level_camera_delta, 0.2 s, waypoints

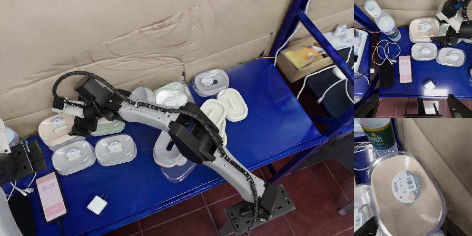R -339 826 413, -77 63 0, 0 0 100, 83. L -358 609 203, -19 89 42, 92 1 39, 93. Camera 922, 0 89 46, 100 0 0

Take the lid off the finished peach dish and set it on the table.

R502436504507501512493
